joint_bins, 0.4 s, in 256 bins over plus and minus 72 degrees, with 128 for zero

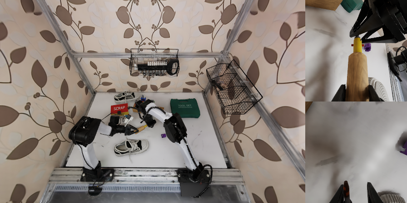R joints 41 134 116 -77 6 101, 337 -29 62, 0 -12 -99, -86 -50 6, 34. L joints -13 111 37 25 66 -3, 294 79 55, 6 -95 -30, -64 -27 72, 30. Camera -123 -57 912, 63 1 -77, 1 -100 -1

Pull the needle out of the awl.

128 127 126 130 128 127 90 128 128 128 128 128 128 0
